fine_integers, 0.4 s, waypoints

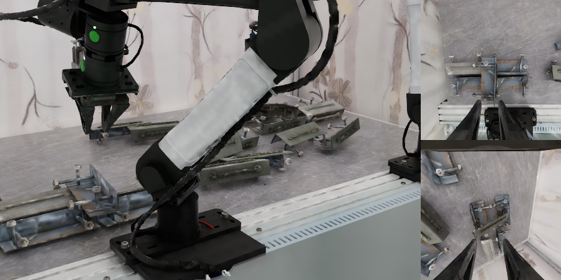R 396 -200 162, 41 6 -91, 91 -11 40, 45. L 149 372 171, 38 1 -92, -5 -100 -4, 28. Camera -628 649 401, 80 -51 -30, -54 -84 0
39608,-19975,16250,21198,19232,5185,4494,14865,37199,17058,-30540,930,-6041,2799

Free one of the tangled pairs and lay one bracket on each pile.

38169,-20090,15432,21703,19695,4093,4588,13753,36465,17461,-31113,978,-5426,2844
